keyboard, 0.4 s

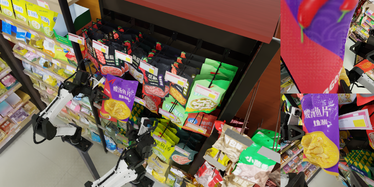R -37 943 564, -37 3 93, 82 47 31, 65. L -187 919 728, 95 25 -19, -4 -50 -86, 32. Camera 2273, 0 77 63, 100 0 0

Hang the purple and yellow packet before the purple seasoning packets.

R> a6 f8 s3 k2 q2 j2 z5 L> f1 w1 x30
